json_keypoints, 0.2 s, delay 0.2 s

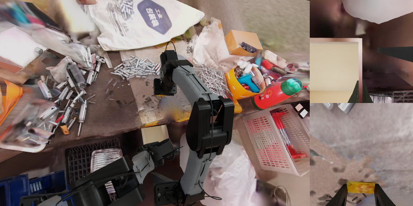R 433 -186 13, 4 0 -100, -4 -100 0, 43. L 153 -171 -90, 4 -38 -92, -99 -13 1, 3. Camera 150 1 700, 31 -21 -93, -6 -98 20
{"right": {"points": [428.9, -186.0, 132.8, 434.4, -154.6, 12.9, 432.0, -217.9, 12.9]}, "left": {"points": [148.0, -125.5, 20.6, 141.7, -172.5, -90.3, 164.5, -169.4, -90.5]}}

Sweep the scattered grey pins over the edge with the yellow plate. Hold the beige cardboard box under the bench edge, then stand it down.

{"right": {"points": [400.5, -182.9, 121.9, 401.9, -156.2, 1.9, 400.2, -209.4, 1.9]}, "left": {"points": [148.0, -125.5, 20.6, 143.2, -172.3, -90.3, 163.0, -169.6, -90.5]}}
